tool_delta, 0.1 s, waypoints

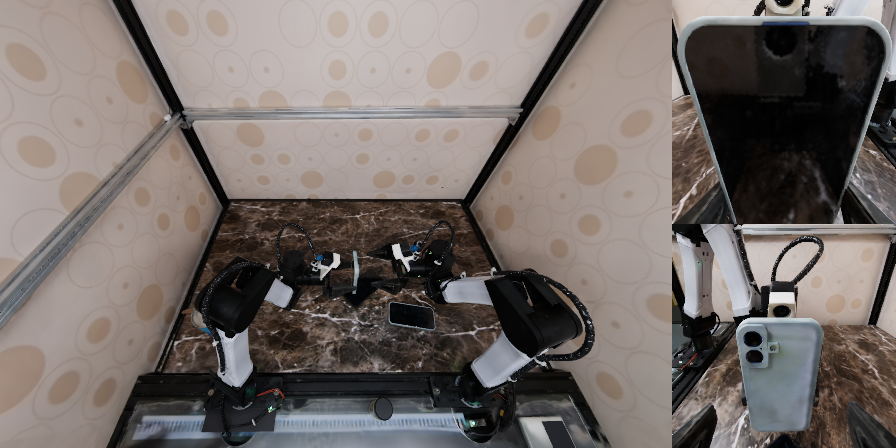R 114 614 344, -100 0 -2, -2 1 100, 94. L 51 657 341, 100 1 1, 1 -3 -100, 74. Camera 798, 0 77 64, 100 -1 0

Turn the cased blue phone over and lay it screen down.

R500500499499500500501 L502499500501501501459
